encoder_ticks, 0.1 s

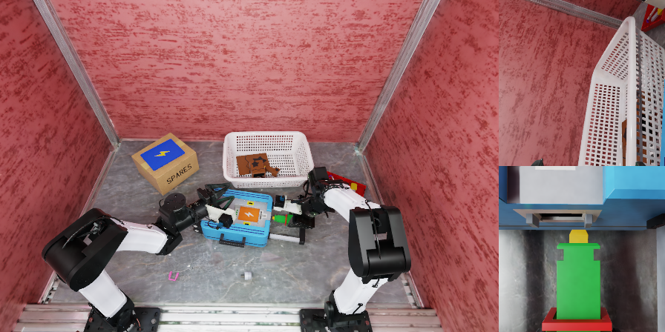R joints 6 97 59 -43 -27 -74, 307 -201 63, 10 45 -89, 99 -15 3, 34. L joints -33 96 31 63 18 73, 336 14 186, 62 -79 -3, -26 -16 -95, 49. Camera -135 -45 882, 64 -1 -77, 1 -100 1
2112,3151,2720,1557,1746,1202,34,1668,3140,2402,2767,2249,2875,49

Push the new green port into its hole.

2120,3147,2716,1560,1747,1213,22,1668,3140,2402,2767,2249,2875,49
